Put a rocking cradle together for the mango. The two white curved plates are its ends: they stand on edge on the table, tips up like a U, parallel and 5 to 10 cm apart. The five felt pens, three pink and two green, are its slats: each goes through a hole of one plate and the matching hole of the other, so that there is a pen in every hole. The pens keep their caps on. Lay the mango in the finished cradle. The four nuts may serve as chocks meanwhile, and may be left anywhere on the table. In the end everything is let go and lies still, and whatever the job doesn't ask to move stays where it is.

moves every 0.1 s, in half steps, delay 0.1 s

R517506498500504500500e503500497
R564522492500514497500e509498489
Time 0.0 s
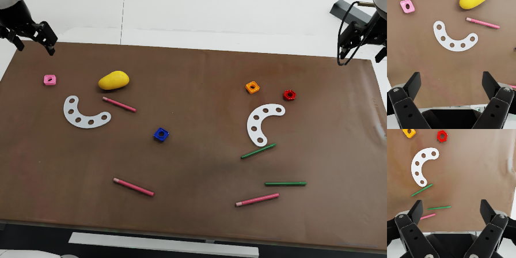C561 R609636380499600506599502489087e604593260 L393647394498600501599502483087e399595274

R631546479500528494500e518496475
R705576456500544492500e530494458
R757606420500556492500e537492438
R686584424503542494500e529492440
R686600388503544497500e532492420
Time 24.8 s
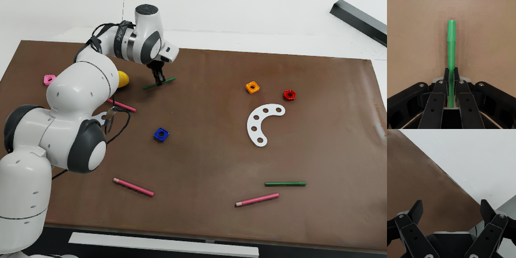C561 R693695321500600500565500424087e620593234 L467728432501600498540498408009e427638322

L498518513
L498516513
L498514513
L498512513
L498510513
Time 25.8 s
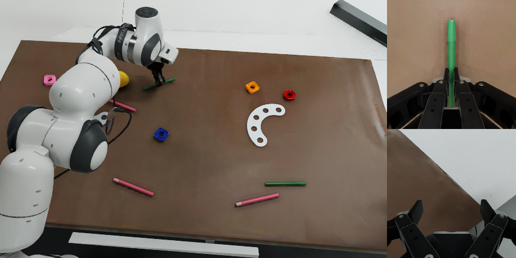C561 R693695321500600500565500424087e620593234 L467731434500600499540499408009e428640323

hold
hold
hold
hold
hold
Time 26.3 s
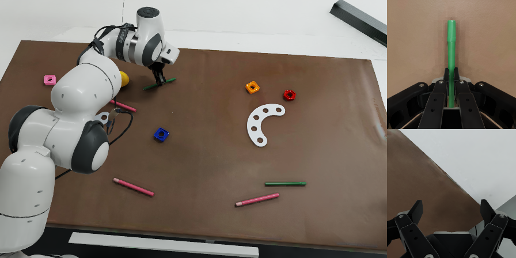C561 R693695321500600500565500424087e620593234 L467731434500600500540500408009e428640323

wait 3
L499500499500500500525
L499500499500500500525
L499500499500500500525
L499500499500500500513
hold
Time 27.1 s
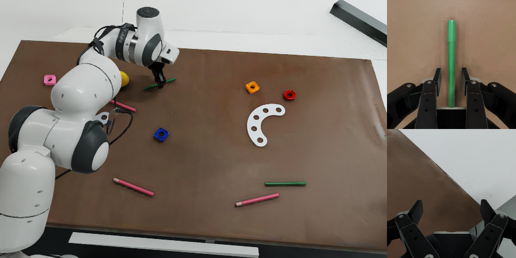C561 R693695321500600500565500424087e620593234 L467731434500600500540500408033e428640323

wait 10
L500480497
L500460497
L516450474
L533442450
L539448436
L548462417497502503500
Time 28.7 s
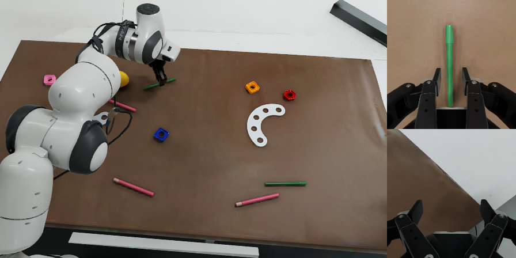C561 R693695321500600500565500424087e620593234 L470726433501600501539501408034e429637321

L551474408
L553482404
L535488426
L532488426500500503500
L532488426
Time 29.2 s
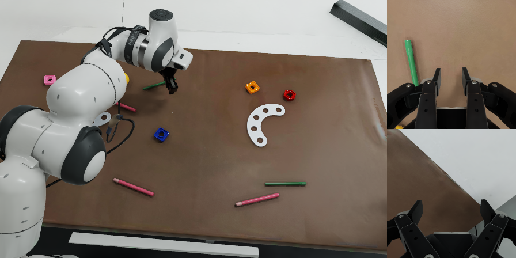C561 R693695321500600500565500424087e620593234 L480723420501600499537499407034e432628314

L541488418503502503500
L532488435
L533486430
L536486428501502504500
L541486421
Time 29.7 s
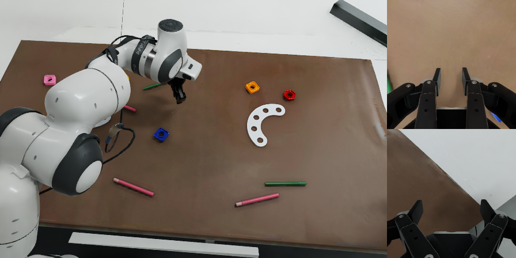C561 R693695321500600500565500424087e620593234 L489723408502600498536498407034e433622308

L530486439503502506500
L533486436504502504500
L536486433504502504500
L541486423504502504500
L529486440505502506500
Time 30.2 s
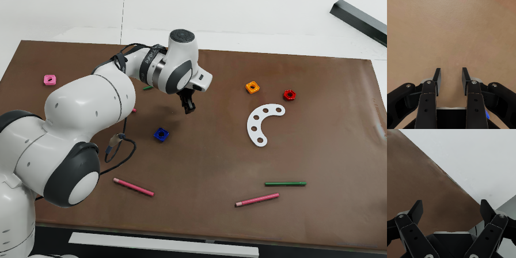C561 R693695321500600500565500424087e620593234 L497723396502600497535497406034e434618303

L532484437507502504500
L535484435507502504500
L542484425506502503500
L530484442504502504500
L532484440504502504500
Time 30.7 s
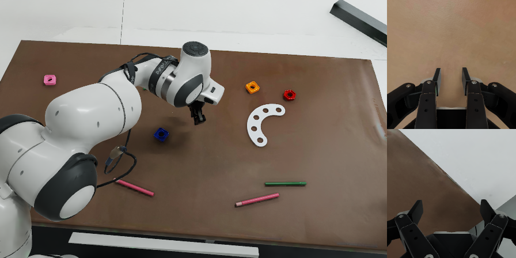C561 R693695321500600500565500424087e620593234 L506722384501600497533497406034e436615297

L533484439506502503500
L540484429507502504500
L530486444507502504500
L534484440507502504500
L536484439506502503500
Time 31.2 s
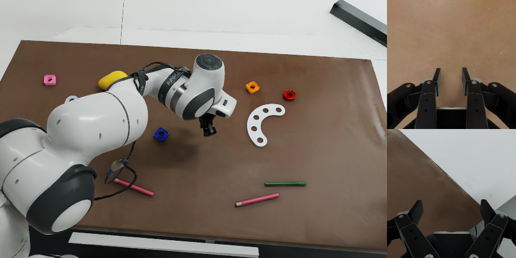C561 R693695321500600500565500424087e620593234 L515722373501600497532497405034e437613293

L542484431506502503500
L530484447506502503500
L533484444507502504500
L536484442507502504500
L543484432506502503500
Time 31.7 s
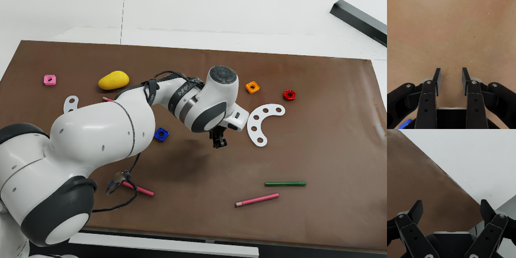C561 R693695321500600500565500424087e620593234 L523721362501600497530497405034e439612289

L531486446506502503500
L533484444507502502500
L534484443508502503500
L542484433508502503500
L531484449507502502500
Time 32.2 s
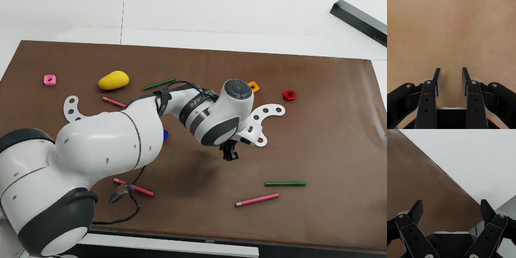C561 R693695321500600500565500424087e620593234 L531721350501600497529497404034e441611286

L536484445507502502500
L537484443507502502500
L544484436507502502500
L534484452507502502500
L538482450507502502500
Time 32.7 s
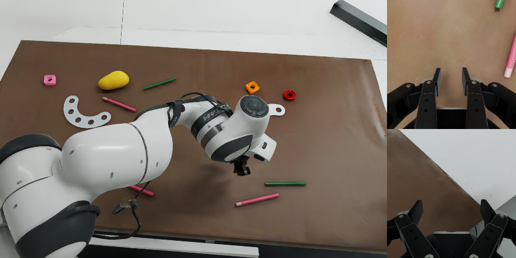C561 R693695321500600500565500424087e620593234 L540720338501600497527497404034e443611283

L543482449507502502500
L551480441507502502500
L542480457507502502500
L547484456508502503500
L545486460507502504500
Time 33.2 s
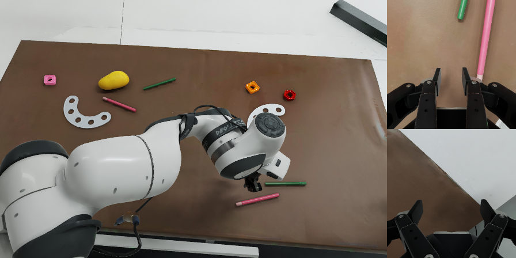C561 R693695321500600500565500424087e620593234 L547720326501600497525497403034e445611279

L548490460506502503500
L546492465506500503500
L540496476506500503500
L533506485505500506500
L529512492505500506500
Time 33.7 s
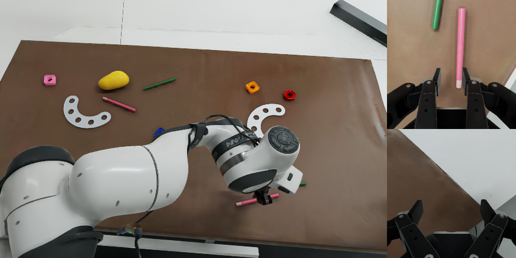C561 R693695321500600500565500424087e620593234 L553718317502600498524497403034e447612277

L527514497504500504500
L526514498504500504500
L526512498506500503500
L526510498506500503500
L527510497507498502500
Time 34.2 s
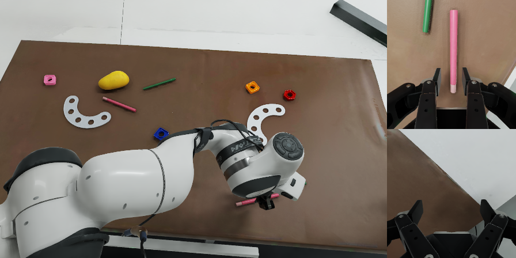C561 R693695321500600500565500424087e620593234 L554721314500600497523497403034e449613277

L527508499507498502500
L525504504507498502500
L524500508506500500500
L522498512506500500500
L522498512506500500500
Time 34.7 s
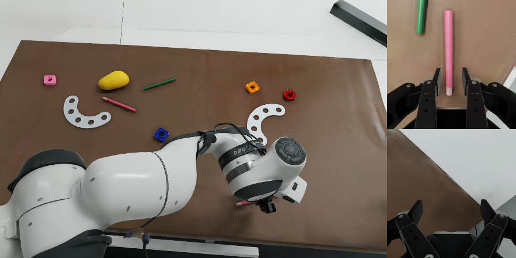C561 R693695321500600500565500424087e620593234 L555723313500600497524497403034e450614277

L519498512506500500500
L518500508
L513502505
L506502503
hold
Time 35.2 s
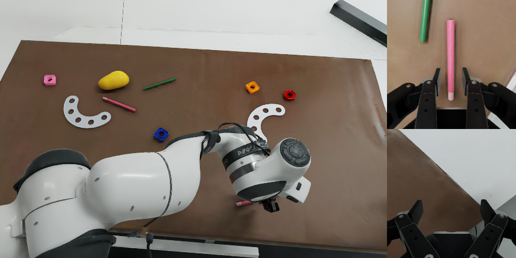C561 R693695321500600500565500424087e620593234 L558722314500600500523500403034e451615277

L494498500
L493496498
L493496498
L494496500
L494496500
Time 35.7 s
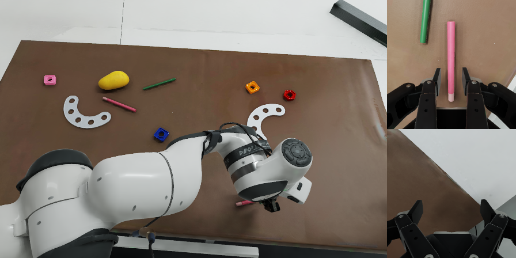C561 R693695321500600500565500424087e620593234 L558723314500600500524500403034e452616277

L496496498
L496496498
L496496498
L496496498
L496508498
L496518498
L496528498
L496536498
L497538500
L500540500
L504538502
L504536502
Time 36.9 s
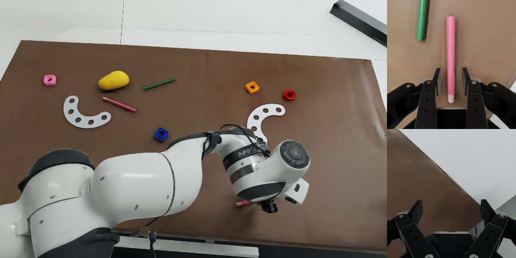C561 R693695321500600500565500424087e620593234 L557726314498600499523500403034e452616278

L504532502
L506528503
L506524503
L506522503
L506522503
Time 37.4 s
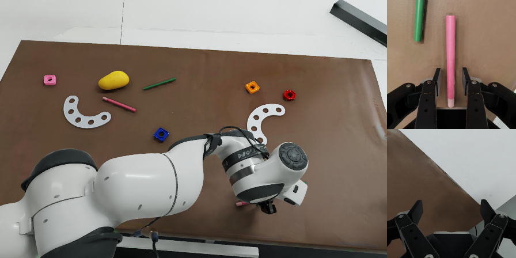C561 R693695321500600500565500424087e620593234 L557728314498600499523499403034e453617278

L504520502
L504520502
L504520502
L504518502
L503516503
L501512501
L501504501
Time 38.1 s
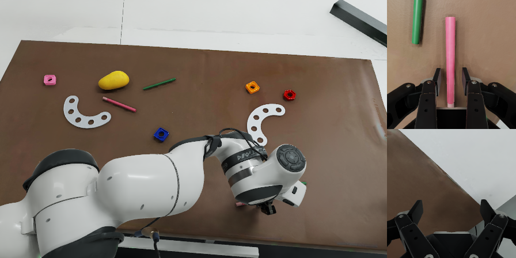C561 R693695321500600500565500424087e620593234 L558731314500600499523499403034e453618278

hold
hold
hold
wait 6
L499496501501500501467
L500496500501500501467
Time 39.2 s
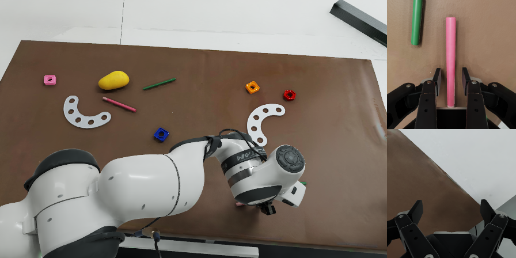C561 R693695321500600500565500424087e620593234 L558732314500600499524500403033e454618278

L500496500500500500469
L500496500500500500485
L501498499500500500489
L500498497500500500489
L499498499500500500489
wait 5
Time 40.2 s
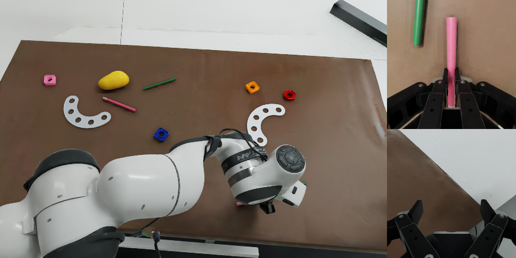C561 R693695321500600500565500424087e620593234 L558731314500600500524500403011e453618278

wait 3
L497480500
L496460501
L478446521499504501490
L462440541499506501490
L456448550499508501490
L446458559497510500490
L439470560496512498490
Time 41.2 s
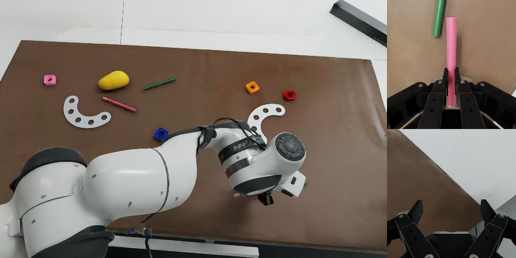C561 R693695321500600500565500424087e620593234 L554722320499600502523502403011e449614278

L432474562496512498490
L446484539494510500490
L445482538494510500490
L445480538494512500490
L439478546494512497490
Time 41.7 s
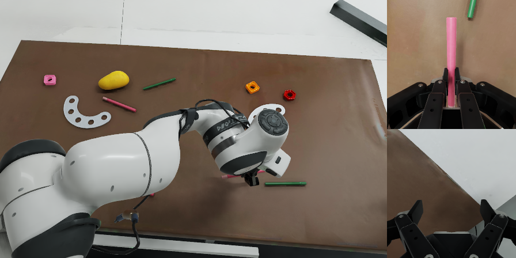C561 R693695321500600500565500424087e620593234 L544717332498600502518503402011e444611280

L452482534494510497490
L449480537494510497490
L446480539493510498490
L442476546493512498490
L455482534492510497490
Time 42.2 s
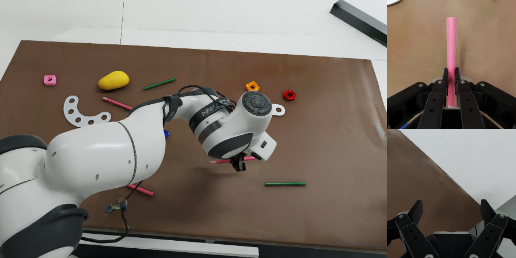C561 R693695321500600500565500424087e620593234 L535712343498600503514503401011e439608281

L452482537493510496490
L451480538493510496490
L443478548493512496490
L457482533493510496490
L454482535493510496490
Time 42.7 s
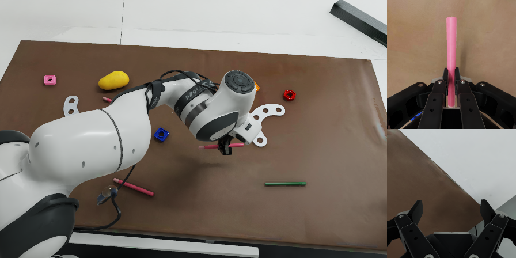C561 R693695321500600500565500424087e620593234 L525708353498600502510503400011e435606283

L452480537494510497490
L443478545494512497490
L457482533494510497490
L449486531493510496490
L445488529493510496490
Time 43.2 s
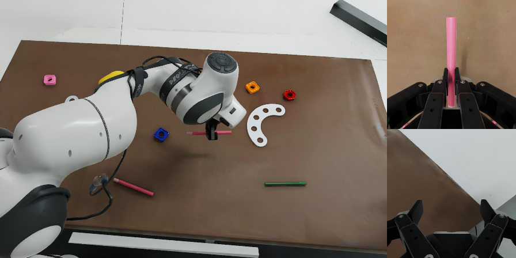C561 R693695321500600500565500424087e620593234 L515704363497600502506502400011e431605284

L432490533495512494490
L447492522495510494490
L439498514495510494490
L432504504495512494490
L421508503495512494490
